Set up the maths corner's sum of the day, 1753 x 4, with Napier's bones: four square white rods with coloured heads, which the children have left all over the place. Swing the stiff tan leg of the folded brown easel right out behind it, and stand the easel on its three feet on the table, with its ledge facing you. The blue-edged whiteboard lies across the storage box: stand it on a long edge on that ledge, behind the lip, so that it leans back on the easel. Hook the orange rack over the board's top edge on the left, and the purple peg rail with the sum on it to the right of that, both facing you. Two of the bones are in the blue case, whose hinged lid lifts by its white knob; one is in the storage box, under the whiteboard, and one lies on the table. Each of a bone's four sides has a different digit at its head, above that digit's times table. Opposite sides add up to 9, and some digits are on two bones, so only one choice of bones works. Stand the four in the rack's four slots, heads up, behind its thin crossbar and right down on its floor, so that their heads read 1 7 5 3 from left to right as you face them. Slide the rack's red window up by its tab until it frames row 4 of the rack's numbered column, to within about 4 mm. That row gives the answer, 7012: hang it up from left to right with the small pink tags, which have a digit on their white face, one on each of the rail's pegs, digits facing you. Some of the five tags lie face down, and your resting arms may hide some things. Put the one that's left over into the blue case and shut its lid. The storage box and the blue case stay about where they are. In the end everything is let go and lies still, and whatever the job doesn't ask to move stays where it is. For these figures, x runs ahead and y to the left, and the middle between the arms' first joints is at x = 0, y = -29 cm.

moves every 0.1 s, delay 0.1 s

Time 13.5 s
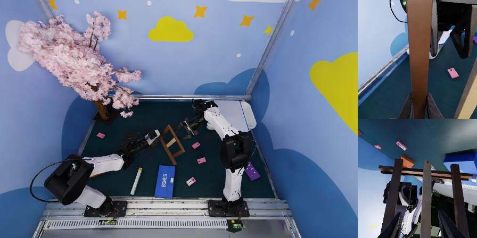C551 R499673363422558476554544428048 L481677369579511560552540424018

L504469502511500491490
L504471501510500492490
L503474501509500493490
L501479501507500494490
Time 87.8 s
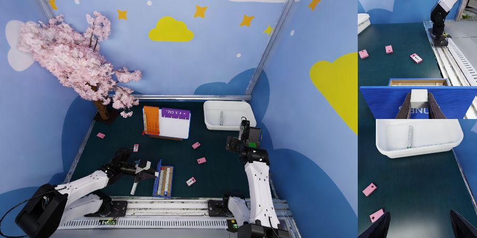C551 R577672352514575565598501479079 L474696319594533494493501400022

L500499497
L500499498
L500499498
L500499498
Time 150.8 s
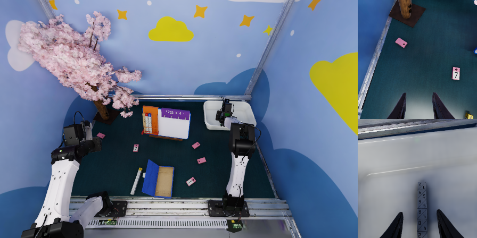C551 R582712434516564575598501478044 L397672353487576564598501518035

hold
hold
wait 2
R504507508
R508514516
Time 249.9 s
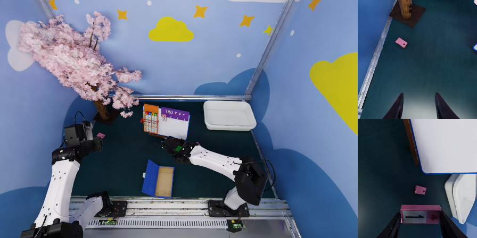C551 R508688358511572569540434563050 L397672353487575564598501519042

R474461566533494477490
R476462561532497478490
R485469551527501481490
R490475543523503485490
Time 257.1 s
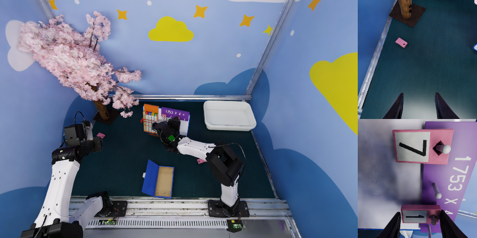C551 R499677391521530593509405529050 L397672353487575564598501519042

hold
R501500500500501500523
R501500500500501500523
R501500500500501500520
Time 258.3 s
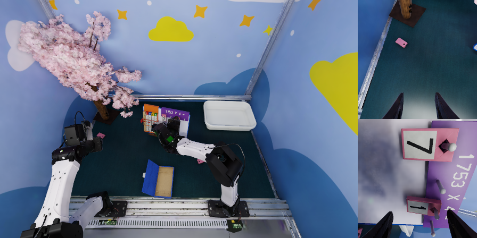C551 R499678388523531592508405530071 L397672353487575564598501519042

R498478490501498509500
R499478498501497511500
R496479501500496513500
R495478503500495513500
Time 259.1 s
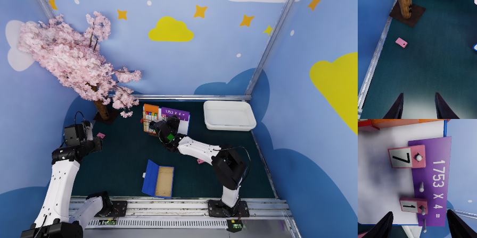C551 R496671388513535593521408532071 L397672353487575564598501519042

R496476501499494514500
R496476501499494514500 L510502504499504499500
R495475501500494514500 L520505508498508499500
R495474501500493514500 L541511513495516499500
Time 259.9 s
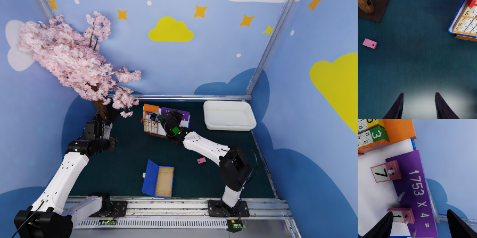C551 R495664392499539592537415537071 L418680357505583556599501489042

R497468499500492516500 L580508513498526501500
R498465498499491518500 L580507513501525500505
R498462498499490519500 L580507513502523500505
R499456497499489522500 L581507513504522500505
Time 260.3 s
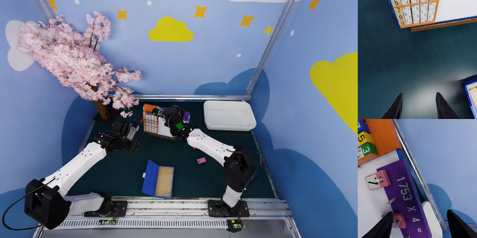C551 R495658394489540591546421540071 L445687358521587545590501457046

R500452495498488524500 L583506514505521499500
R507445491496486528500 L583507515506519498500
R512439487494484531500 L583507516506518497500
R522441479491485533500 L583509516507517495500
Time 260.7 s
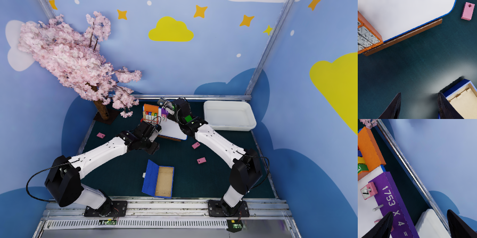C551 R499646396475538589559433545071 L472693359531587539577501436049

R526447472488485533500 L585511516507516494500
R531467466483488529500 L585514517507514493500
R535483464480491526500 L586515519507513493500
R543507462475499522500 L578518521507510492500
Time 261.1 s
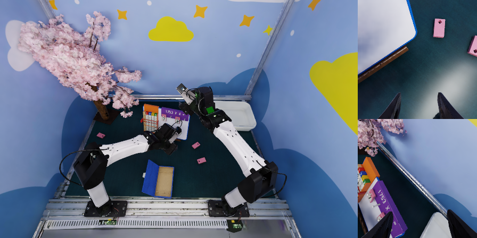C551 R512631393459535584573458554071 L498701363539585536565502424049

R550524461471505519500 L571520522506508492500
R553542460470512514500 L551517519504505493500
R554556461469516510500 L537513517503503495500
R554562460471520507500 L522504510502502496500
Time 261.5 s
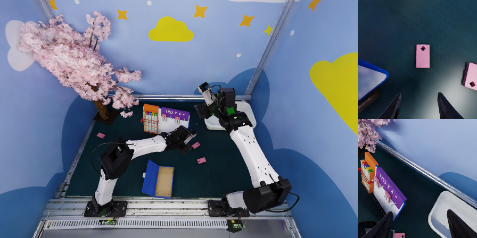C551 R532635385462547580585484550071 L518710368546581536559502420049

R555561460474523505500 L514497506502502496500
R556557457478525503500 L510495503502502497500
R558553456481527501500 L508496502
R559549453485530500500 L507497501
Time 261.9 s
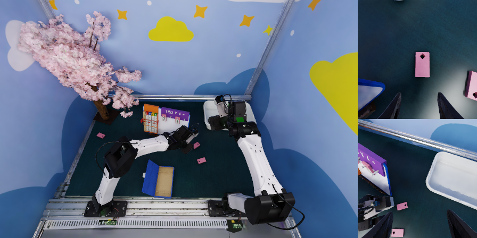C551 R551653374480566573596498528071 L520711370548580537559502419049

R559546450488531500500 L506497501
R552539451492530500500 L506498500
R546532455496528501500 L505499500
R531522466498521501500 L503501499
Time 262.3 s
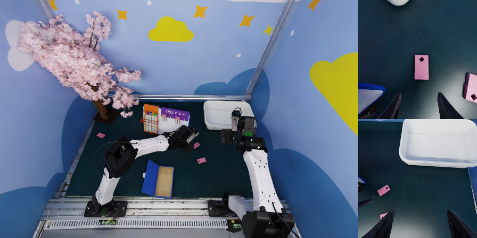C551 R570667360503574567600499496071 L522710370549579537558502419049

R521517475499515502500 L500502499
R509510486500508502500 L499502500
R502508492500503502500
R498506495
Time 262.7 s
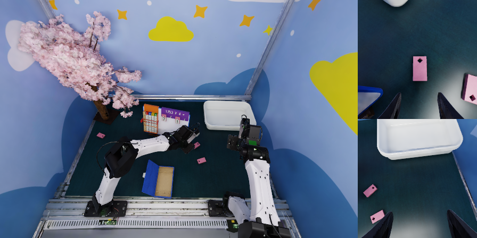C551 R577670353514574565598500479071 L522710370550579537558502418049

R497505496
R497505496
R497505496
R498504497
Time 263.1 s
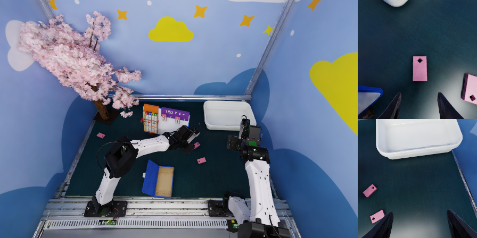C551 R578671353514575565598501479071 L522710370550579537558502418049

R498502498
hold
hold
hold
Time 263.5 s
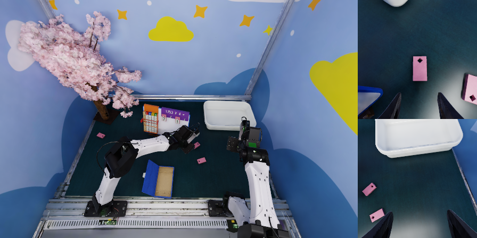C551 R577672352514575565598501478071 L522710370550579537558502418049

hold
hold
hold
L506510504
L513519508
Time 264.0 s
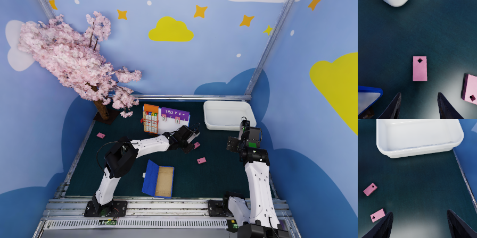C551 R577672352513575565598501479071 L522710370550579537558502418049

L518525511
L520524512
L518513510
L516505509
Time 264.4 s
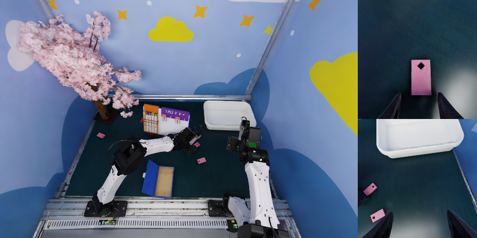C551 R577672352513575565598501479071 L526721373548580535558502418049

L510499506
L505499503
L503498501
L502498501
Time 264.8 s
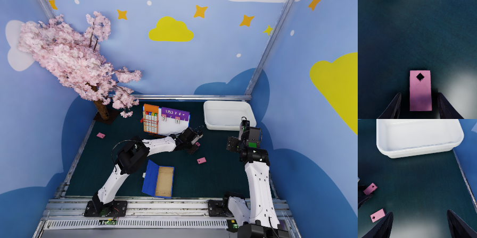C551 R577672352513575565598501479071 L529722374549579536557502418049

L502498501
L502498501
L502498500
L501499500
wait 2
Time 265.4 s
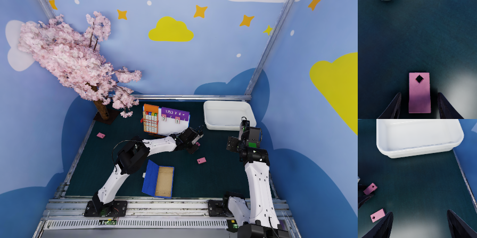C551 R577672352513575565598501479071 L530721375550579536557502418049

hold
hold
L499500499499500500460
L499500499499500500460
L499500500499500500470
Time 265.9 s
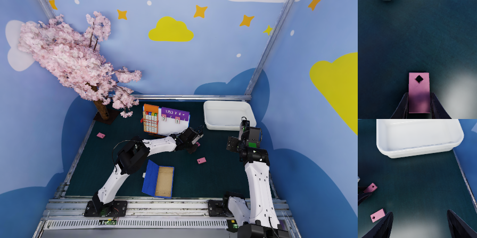C551 R577672352513575565598501479071 L530721374550579536557501418028

L499500500500500501473
L499500500500500501473
L499500500500500500473
L500494500
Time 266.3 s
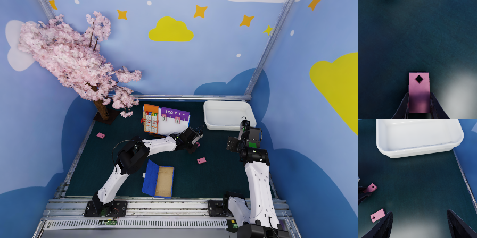C551 R577672352513575565598501479071 L530721374549579536558501418027

L500487500
L500477500
L500467501
L500463501
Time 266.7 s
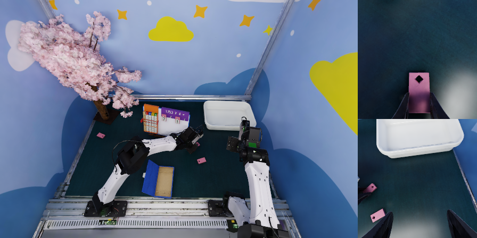C551 R577672352513575565598501479071 L529720374548580535558501418027

L500462501
L499467500
L500469500502500498490
L500472500503500497490
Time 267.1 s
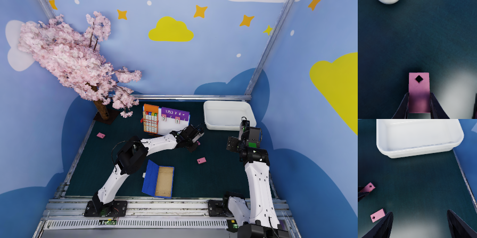C551 R577672352513575565598501479071 L529717374547581534558501418027

L501473501503500497490
L501474502503500496490
L502474502503500496490
L502476502503500496490
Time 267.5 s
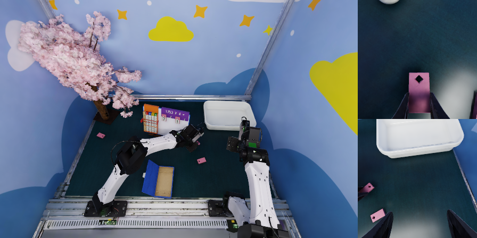C551 R577672352513575565598501479071 L529715374547581534558501418027

L502485501502500498490
L500496500
L500504500
L499505500
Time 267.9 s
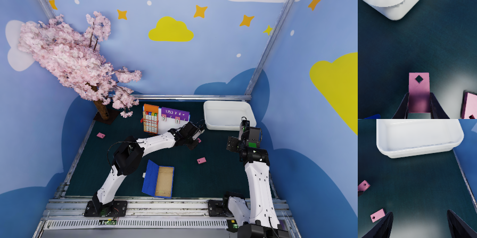C551 R577672352513575565598501479071 L530709374550579536558501418027

L500505500
L500505500
L500504500
L500504500
L500504500
L500504500
L500504500
R495497501503498499500 L504493498499500497490
R491495502506495499500 L507482496499499494490
R482489503513489498500 L512464492497498484490
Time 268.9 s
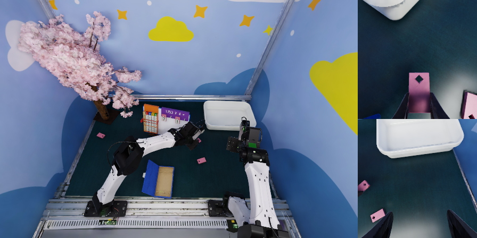C551 R577672352513574566598501479071 L530709374550579536558501418027

R473483505519484497500 L517445488495498476490
R465478506524478497500 L517433485493498467490
R461474508527476496500 L515427486492497462490
R460471509529475495500 L508435489490498460490
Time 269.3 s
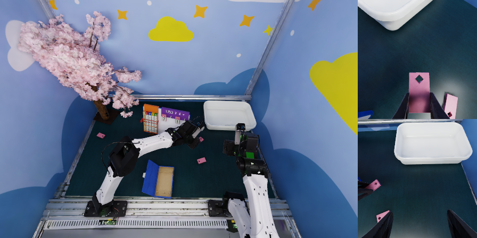C551 R569669351504561579600501494071 L533699371562571533559485421027

R458470509530474495500 L501444493488499460490
R458468509531474494500 L491449497487500460490
R457466508532474494500 L486447497487502460490
R456465506533473493505 L484438493488505459490
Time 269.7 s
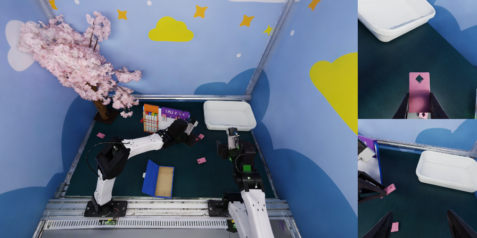C551 R557664352485538591598495519071 L531689369581552528553455428027

R455462503534474493505 L482429489489508458490
R454460499535474493505 L479419482490513459490
R453459495536474493500 L475414476492517460490
R453458490536474494500 L471410466493522463490
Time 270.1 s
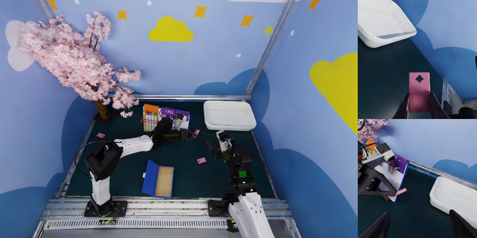C551 R544659353462514591589480540077 L524676369595524520531428438027

R453457486536474494500 L468410457495526466490
R453458481535475495500 L469419453497527473490
R454462478534476495500 L470429452499526479490
R462467479529481496500 L474448458501521487490
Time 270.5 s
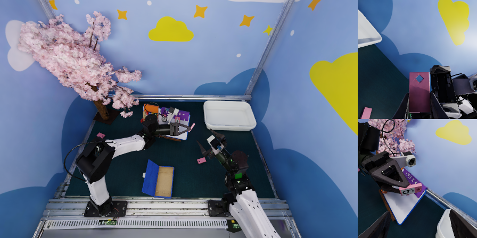C551 R530651349439491579575462553078 L516654362600495500496418443027

R471471482524485498500 L478463465502517491490
R484477488517491499500 L485478475502511495490
R492485492511495500500 L490488484502506497490
R496492496506498500500 L492494489501503499490
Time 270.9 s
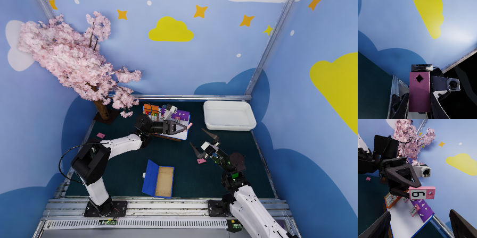C551 R521645345428478566565448555078 L511644354598485485479419445027

R497496498503499500500 L493495492
R498499499 L493495493
L493494493
L494494495503500498490
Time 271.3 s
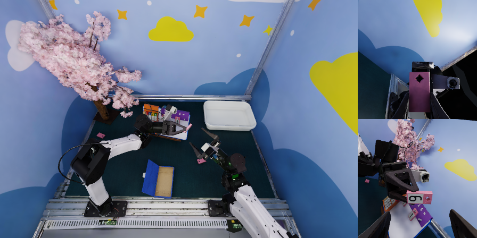C551 R521643344427476564565446554078 L511643353597486483479418446027

R499501500 L496496497
R499502501
R499501500
hold
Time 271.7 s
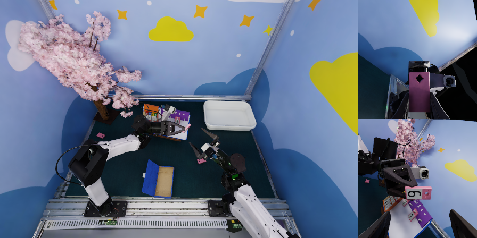C551 R520643344427476564565446554078 L509642352597484482477420444027

hold
hold
hold
R506502505496503500500 L505506499497496502490
R511505509492506501500 L508511498496493504490
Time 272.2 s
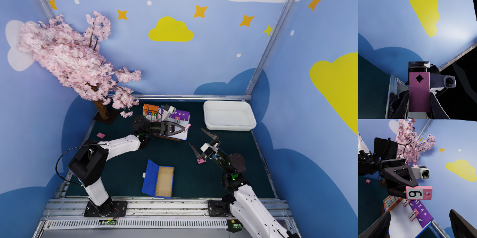C551 R520643344426476563564446554078 L509642352597484483477420444027

R522510514485512502500 L512521494494486510490
R531512517479517504500 L516528491495481514490
R540515519474522505500 L513538487496477521490
R546517518471525507500 L509548489497475526490
